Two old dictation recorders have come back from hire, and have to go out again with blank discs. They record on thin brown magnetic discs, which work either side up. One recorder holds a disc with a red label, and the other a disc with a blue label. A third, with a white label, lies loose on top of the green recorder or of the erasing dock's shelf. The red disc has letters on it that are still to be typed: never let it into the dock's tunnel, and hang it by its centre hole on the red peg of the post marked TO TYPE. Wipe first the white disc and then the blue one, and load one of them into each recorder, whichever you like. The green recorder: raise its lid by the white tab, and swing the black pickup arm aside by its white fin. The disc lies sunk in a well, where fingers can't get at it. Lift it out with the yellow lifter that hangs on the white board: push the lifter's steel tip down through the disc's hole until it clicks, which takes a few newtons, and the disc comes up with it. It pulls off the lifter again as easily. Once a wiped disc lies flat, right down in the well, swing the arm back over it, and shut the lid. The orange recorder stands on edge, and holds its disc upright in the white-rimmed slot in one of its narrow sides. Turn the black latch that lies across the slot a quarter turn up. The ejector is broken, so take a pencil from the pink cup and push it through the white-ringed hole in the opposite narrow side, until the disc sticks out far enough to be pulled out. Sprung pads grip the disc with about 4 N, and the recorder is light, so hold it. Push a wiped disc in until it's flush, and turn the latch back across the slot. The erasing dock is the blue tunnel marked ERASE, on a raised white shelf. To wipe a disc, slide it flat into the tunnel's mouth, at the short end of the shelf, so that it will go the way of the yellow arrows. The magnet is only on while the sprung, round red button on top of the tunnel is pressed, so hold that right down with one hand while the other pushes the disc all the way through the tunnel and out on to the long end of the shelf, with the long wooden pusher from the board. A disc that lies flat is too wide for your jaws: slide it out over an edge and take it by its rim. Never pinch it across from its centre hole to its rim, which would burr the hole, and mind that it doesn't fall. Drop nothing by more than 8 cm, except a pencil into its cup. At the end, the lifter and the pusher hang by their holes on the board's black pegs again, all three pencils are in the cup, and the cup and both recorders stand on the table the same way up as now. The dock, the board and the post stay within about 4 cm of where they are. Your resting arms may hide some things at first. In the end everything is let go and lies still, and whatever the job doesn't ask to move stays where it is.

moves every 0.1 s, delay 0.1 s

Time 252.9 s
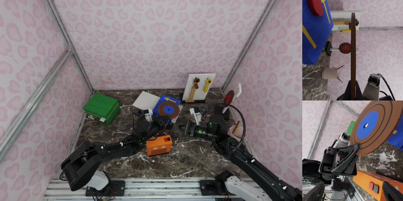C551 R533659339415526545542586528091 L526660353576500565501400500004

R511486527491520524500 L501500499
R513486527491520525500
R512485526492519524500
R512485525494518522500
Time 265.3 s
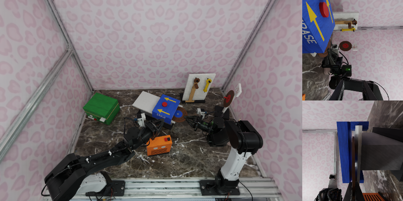C551 R552688370413501550500600500003 L516660345576500565501400499029

R497502508
R497502507
R497501506501501500528
R497501506501500500528
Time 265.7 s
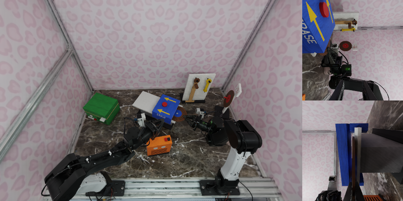C551 R552689371414501551501600499012 L516660345576500565501400499029

R497500504501500500518
R498500502
hold
hold
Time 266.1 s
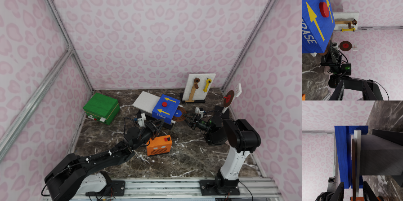C551 R551689372414501551501600499030 L516660345576500565501400499029

R513499493
R526499486502500499500
R533499480
R530496483509501495500
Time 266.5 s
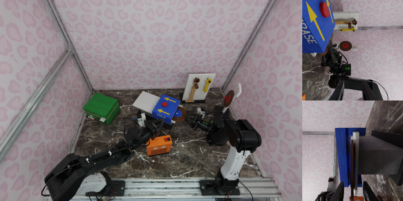C551 R557690371416502554501600498030 L516660345576500565501400499029

R519490488516500491500
R512487495522500487506
R509488499523501485506
R510490502523503484506
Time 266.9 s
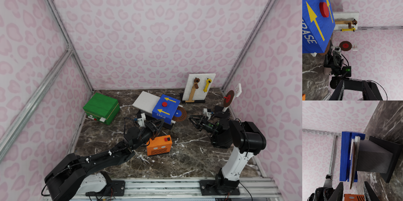C551 R562688370417501556511598515035 L516660345576500565501400499029

R510491505523504484500
R510491507523505483500
R511490510523505483500
R511489511523506482505
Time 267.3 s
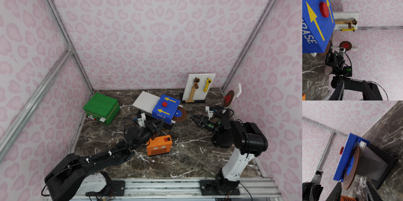C551 R564687372419501558524591533038 L516660345576500565501400499029

R511490512522506482505
R511491512521507482506
R511492512521507482500
R509492511521506482500
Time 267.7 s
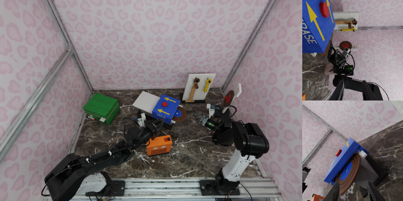C551 R566685376422501562543574552045 L516660345576500565501400499029

R508491511521506482500
R507490511521506482505
R507490511521506481505
R507490512520506481506
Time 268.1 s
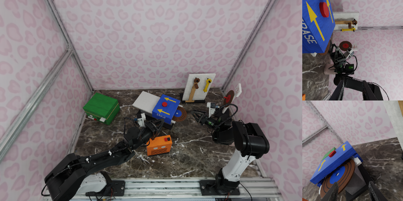C551 R567684379425501566555556562049 L516660345576500565501400499029

R507490512520505480500
R506489511519505480500
R504490510519505480500
R504491510519505480505
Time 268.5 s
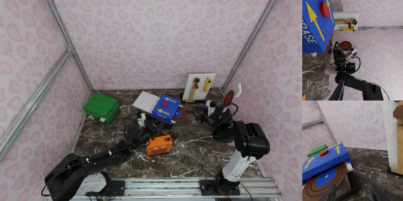C551 R569682383429502571568527568053 L516660345576500565501400499029

R503491510518505480505
R504491510518505480505
R504490510518505480500
R503489509518505479505
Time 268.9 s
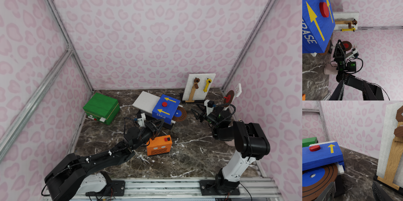C551 R570681387433502574574500567060 L516660345576500565501400499029

R503489509518504479500
R503488509517504479500
R504488509517505479500
R504488508516505479505
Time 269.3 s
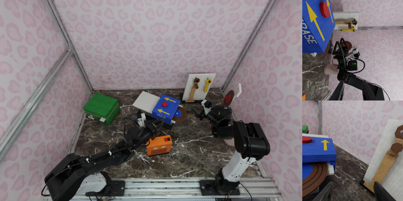C551 R571679390436502577574472562063 L516660345576500565501400499029

R504488508516505478505
R504488508516504478500
R504488508516504478500
R504488507515504478500
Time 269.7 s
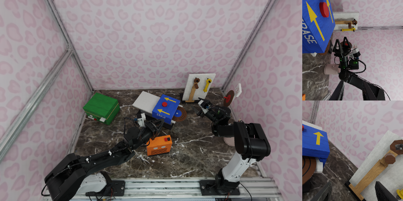C551 R572677393440502580567446552068 L516660345576500565501400499029

R504488507515504478500
R504486506515504478500
R504486506515504478500
R504486506515504478500
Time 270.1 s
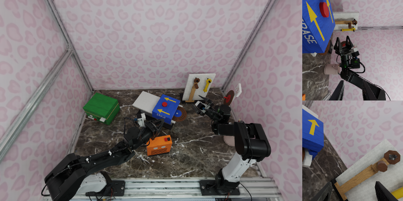C551 R573675396443503582554425539068 L516660345576500565501400499029

R504486506514504477500
R505485506514505477500
R505485506514505477500
R505485506514504477500
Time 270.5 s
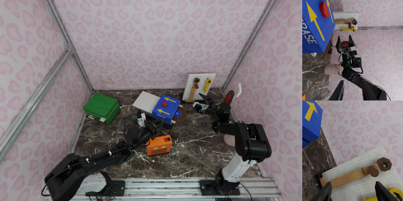C551 R574672398448503585536410525068 L516660345576500565501400499029

R505485506514504477500
R505484506514504477500
R504483505514504477500
R503485508510503482500
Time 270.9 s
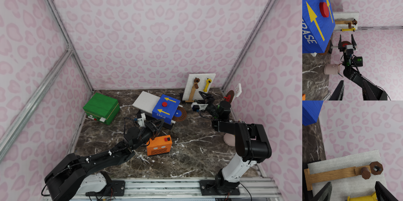C551 R576671400451503587517402512068 L516660345576500565501400499029

R501487510507502488500
R501489511504502493500
R500495510502501496500
R501502509499501497500
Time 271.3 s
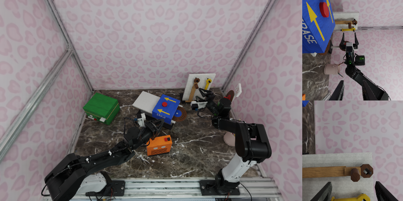C551 R576666404453500588503400502068 L516660345576500565501400499029

R501505509498501498500
R500505509498501498500
R500504509
R500504506
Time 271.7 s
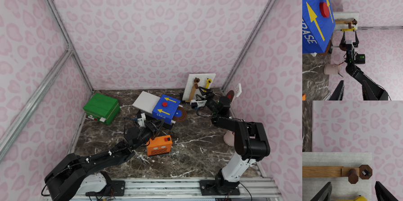C551 R576665407454500589499400499068 L516660345576500565501400499029

R500504503497500501500
R500504501496500501500
R500504501496500501500
R500504501497500502500
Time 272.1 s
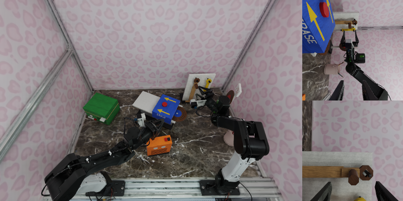C551 R576666407454501589498400500068 L516660345576500565501400499029

R500503501497500502500
R500502500498500502500
hold
hold
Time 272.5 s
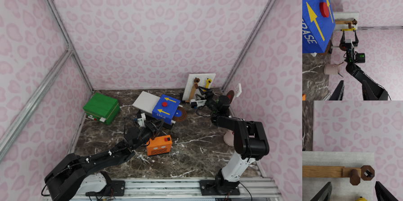C551 R576666408454502589498400501068 L516660345576500565501400499029

hold
hold
hold
R500500504
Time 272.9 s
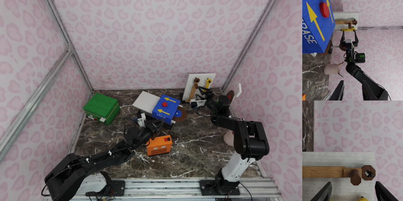C551 R576666407454502589499400502068 L516660345576500565501400499029

R500499508
R500499511
R499499512
R499500512
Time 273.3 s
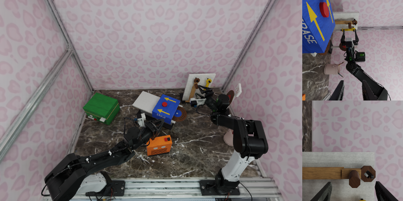C551 R576666410454501589500400501068 L516660345576500565501400499029

R500500512
R500501511499500500483
R500502510498500500483
R500503506499500500491
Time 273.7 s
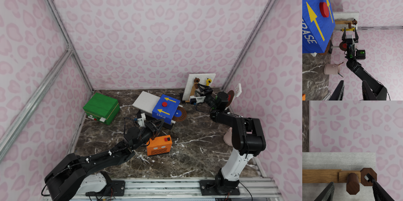C551 R576665414454501589500400501052 L516660345576500565501400499029

R500503506499500500487
R500503507499500500487
R500502506500500500493
R499501507
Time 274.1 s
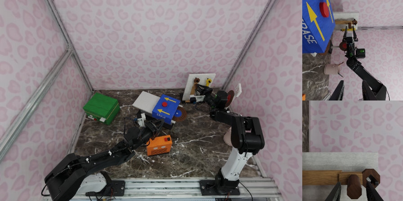C551 R576666416454502589500400502039 L516660345576500565501400499029

R499502507
R499501507
R500501504
hold
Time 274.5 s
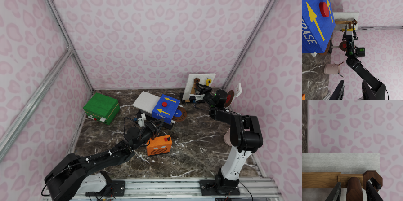C551 R576666418454502589500400502039 L516660345576500565501400499029

hold
hold
R500501500500500500461
R500501500500500500461
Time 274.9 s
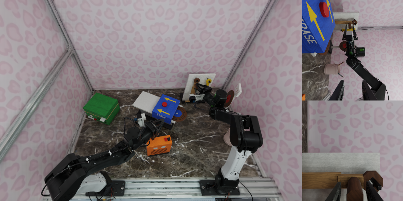C551 R576665418454501589500400501020 L516660345576500565501400499029

R500503500499500500482
R500503499499500500481
R500502499499500500481
hold
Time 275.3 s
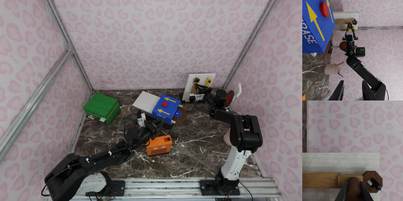C551 R576666418454501589500400502020 L516660345576500565501400499029

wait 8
R502500493 L502501507504502507500
R503498486 L504502513508505514500
R503497477 L506502519511507520493
R504496470 L509498520514509523493
R505496469498501501490 L510498518515511524492
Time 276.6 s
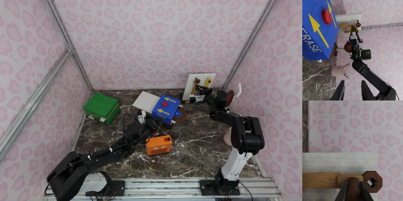C551 R576665413455502589500400503020 L517661351577507563515401493023

R506496469497502503490 L510502517515512525500
R510491477495506507490 L509505517515513526494
R513481484494510511490 L508506517515513526500
R518476489493513514490 L508505517515513526494
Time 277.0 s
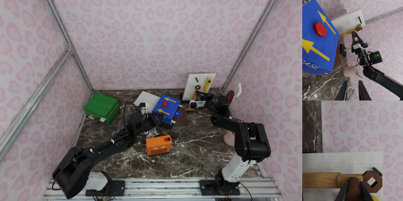C551 R577669405458510590505401514020 L519662358580517558536409478016

R520480491491515516490 L507505517515513525495
R521486490490516517490 L506506517515514525495
R521491490489517517490 L504507518515514525500
R522493489489518517490 L503507518515514525500
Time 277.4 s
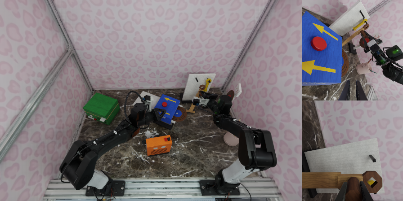C551 R582667402469517594523406524020 L521663365580529552552424462009

R521492489489518517490 L503507518515514525500
R520492488490518517490 L503506518515514524491
R519493487491518518490 L502507518515514524491
R518493486492519518490 L501508518514514524500
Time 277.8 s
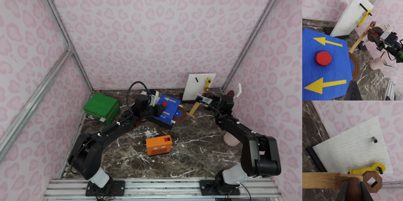C551 R587668399482526595540414531020 L522664372579538549561441448000

R518494485492519517490 L500508519514514524500
R518496484492520517490 L499508519514514524500
R519497483493520517490 L498508519514514524500
R519497483494521517490 L497509518513514524500
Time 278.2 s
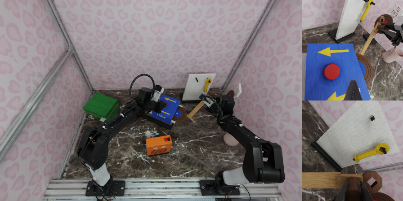C551 R593671394497538592561427532020 L523666379574550545564466432000

R519496483494521516490 L496509518513513523500
R518497483495522516490 L495509516511511521500
R518496483495522516490 L495509514510510519500
R519494483497523515490 L495507511508508516500
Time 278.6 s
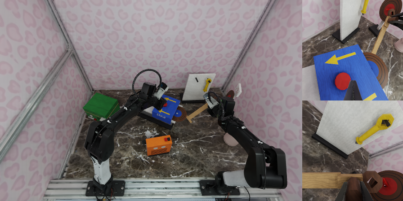C551 R598675387509550586577441526020 L523668385569558543561487422000

R521491484498523515490 L495506510507507513500
R521488485499524515490 L495504508505505510500
R520486486499524515490 L496502507504504508500
R519485486500524514490 L496501506502503505500
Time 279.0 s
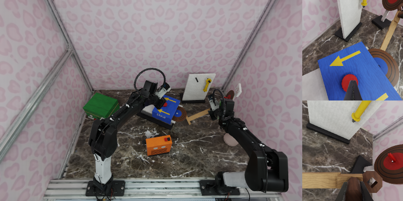C551 R603680381520561577588454513020 L523670387565563543557497418000

R519485485500524514490 L497500504501502504500
R517486483500524514490 L497500503
R516486482500524515490 L498499503
R516486481501525515490 L498499503
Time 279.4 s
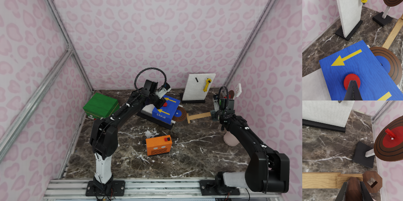C551 R606682374527570566594467496020 L522670387564564542556499417000

R515486480501525514490 L498499503
R513486480501525514490 L498500502
R511486480500525514490
R510486479501525514490
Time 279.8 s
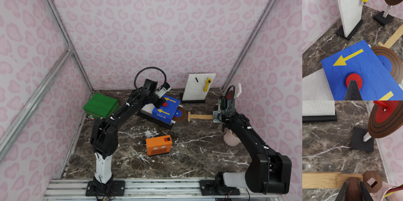C551 R608683367531578554595479476020 L522670388564565542555500417000

R509487478500525514490
R508490477500526514490
R508490478500525513490
R507490486502519510490
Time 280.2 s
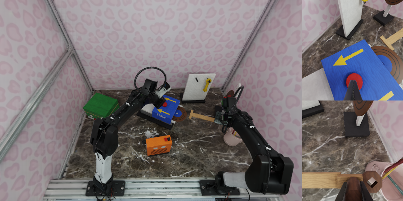C551 R610684359531585542589489455020 L522670388564565542555500417000

R507491488502517509490
R505491490502515508490
R504490492503514508490
R503490495504511507490
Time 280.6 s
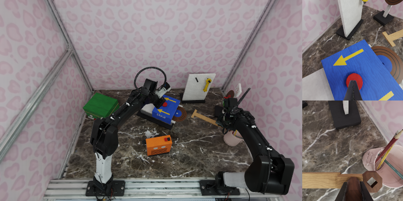C551 R611685354531589533581493442020 L522670388564565542555500417000

R500491498504508506490
R497491501504506505490
R494490502504504505490
R493490503504503505490
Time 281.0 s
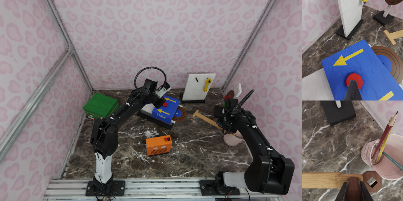C551 R611686351530591529577495436020 L522670388564565542555500417000

R494490505504502504490
R495490507505501503490
R496489508505500502490
R497489509505500501490
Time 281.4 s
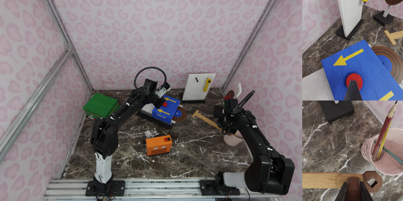C551 R610686350528592527575496434020 L522670388564565542555500417000

R497489509505499501490
R498488509506499501490
R499490508505499501490
R499493506504500500490
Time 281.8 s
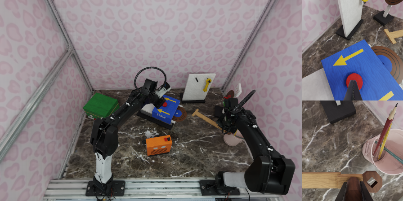C551 R609685351527592529575498434020 L522670388564565542555500417000

R500494505503500500490
R500496503
R500497502
hold
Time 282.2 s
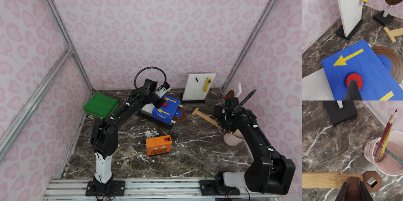C551 R609684352527591531575500434020 L522670388564565542555500417000

hold
hold
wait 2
L503511498
L505522497
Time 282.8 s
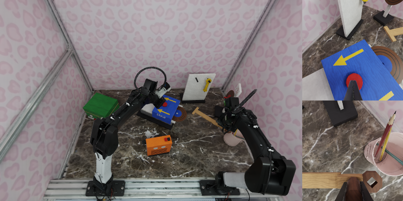C551 R609684352527591531575500434020 L522670388564564543555500417000

L504527496
L501526496
L502519498
L502517498
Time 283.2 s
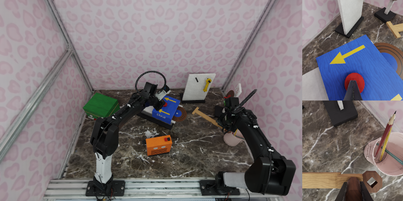C551 R609684352527591531575500434020 L522676389564564543555500417000

R494501501500498500490 L501515497
R488501502499496500490 L501513496
R484501503499494500490 L500513494
R484500503499494500490 L499513494
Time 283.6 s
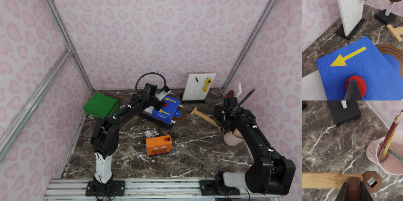C551 R606684353526591533578500437020 L523676389565562544555501417000

R484500502499494500490 L499513494497500501500
R484500502499494500490 L499513494497500501500
R484500502499493500490 L499513494497500502500
R484500502499493500490 L499510493497500502500
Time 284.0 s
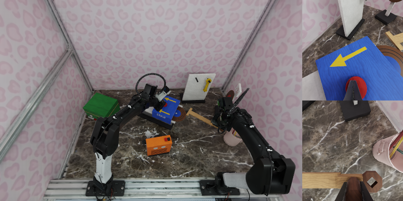C551 R600684354523591534582500443020 L523677390565561545555502417000

R483500502499493500490 L498509493497500502500
R482500502499493500490 L498508494497500502500
R482500501499493500490 L498507494497500502500
R482500501499493500490 L498507494496500502500
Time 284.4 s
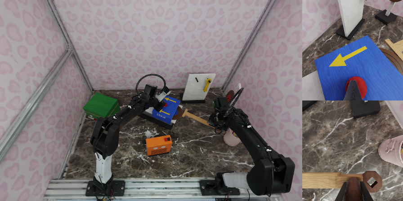C551 R595684354521591536586501449020 L523678390565561545556502417000

R489500501499495500490 L498507494496500502500
R490500501499496500490 L498506494497500502500
R491500500499496500490 L498505495497500502500
R489500500499495500490 L498505496498500502500
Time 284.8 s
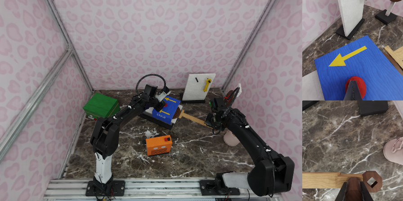C551 R591683354519591537589501454020 L523678389565561545556502417000

R492501500499496499490 L498505497
R493501500499497499490 L498505498
R493500500499497499490 L498505499
R493500500499496499490 L498505499
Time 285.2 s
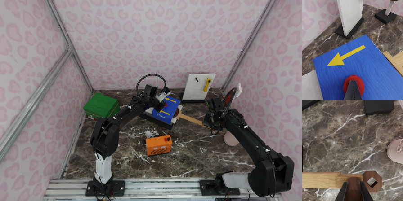C551 R587683354517591538591501458020 L523678389565562544556501417000

R493501500499496499490 L498505499
R495501500499497499490 L498505499
R497501500 L498505499
L498505499
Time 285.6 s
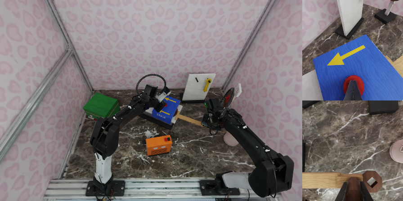C551 R585683354516591538592501460020 L523678388565562544555501417000

L499505499
L499505499
L499505500
L499504500
L499504500
L499504499
L499504499
L499504499
L499504499
L499504499
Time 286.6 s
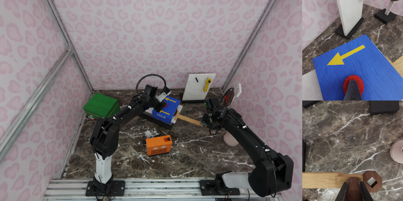C551 R585683354516591538592501461020 L523678388565562544555501417000

L499504499
R501500499499499498508 L499504499
R500500499499498496500 L499504499
R500500498499499496500 L499504499
R501501498499499497500 L499504499
